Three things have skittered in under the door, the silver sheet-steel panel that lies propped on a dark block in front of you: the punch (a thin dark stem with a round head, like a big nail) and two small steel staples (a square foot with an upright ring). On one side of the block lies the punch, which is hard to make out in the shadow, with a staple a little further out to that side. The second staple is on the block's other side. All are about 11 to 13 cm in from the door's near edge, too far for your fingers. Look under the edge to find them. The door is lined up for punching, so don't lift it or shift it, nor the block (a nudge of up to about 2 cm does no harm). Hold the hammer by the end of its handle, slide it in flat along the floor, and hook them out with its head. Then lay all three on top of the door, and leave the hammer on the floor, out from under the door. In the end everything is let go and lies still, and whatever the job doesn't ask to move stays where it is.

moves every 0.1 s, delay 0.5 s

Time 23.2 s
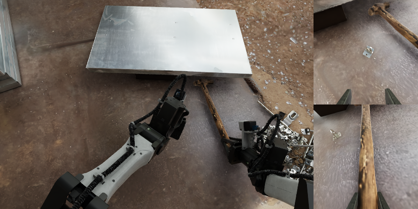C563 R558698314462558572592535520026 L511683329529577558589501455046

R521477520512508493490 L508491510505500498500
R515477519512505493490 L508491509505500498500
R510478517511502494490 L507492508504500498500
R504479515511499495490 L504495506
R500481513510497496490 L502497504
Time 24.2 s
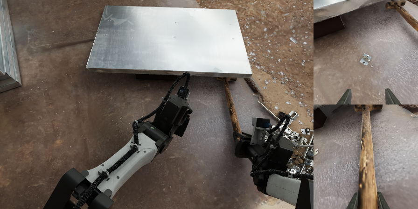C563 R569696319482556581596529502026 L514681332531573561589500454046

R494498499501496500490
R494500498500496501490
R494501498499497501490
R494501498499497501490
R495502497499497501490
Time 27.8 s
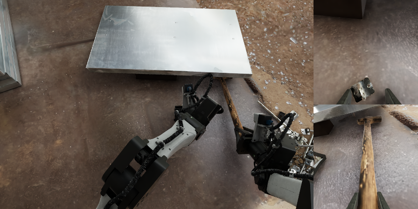C563 R569692321480550584596526507026 L521702346492573568600502509045

R500503498 L496501502500498500493
R500503498 L496502502500498500493
R500503498 L497502501500498500493
R500503498 L499501500500499500493
R500503498 L500500499500500500493
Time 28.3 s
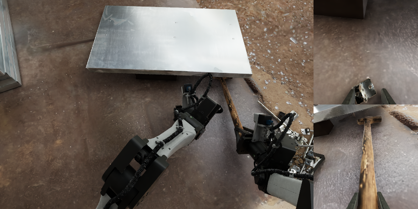C563 R569692321480550584596526507026 L521702346492573568600502510034

R500503498 L501501499500500500493
R500503498 L501500499500500500493
R499503498 L501500499500500500493
R499503498 L501501499500501501494
R500503498 L501501499500501501495
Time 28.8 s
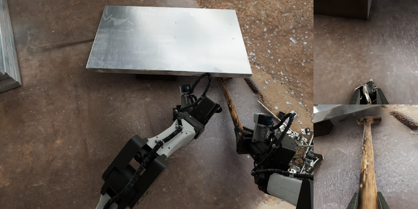C563 R569692321480550584596526507026 L520702347491572568599502512021

R500503498 L501501499500501500495
R500503498 L501501499499501500495
R499503498
R500502498
R500503498
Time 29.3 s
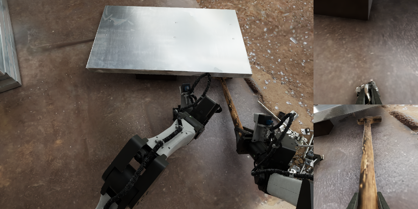C563 R569692321480550584596526507026 L520702347490572569599502512007

R500503498 L501487499499501500506
R499502498 L501474499
R499502498 L500458499
R499502499 L499446498
R500502499 L498435496
R500502499 L497425494
R500502499 L495420493
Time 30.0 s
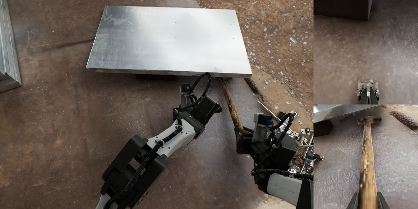C563 R569692321480550584596526507026 L521700348490572569599502512003

R500502499 L494422492
R500502499 L492444490
L490466488497501502500
L489483486496501503500
L491486488497501502500
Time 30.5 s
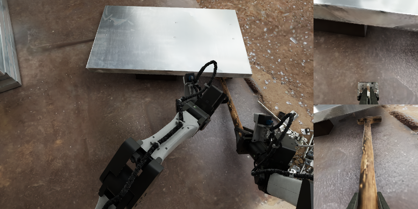C563 R569692321480550584596526507026 L523681350491571569599500512003

L493484491
R500502499 L494482492
L496483494
R500502499 L497486496
R500502499 L499493498
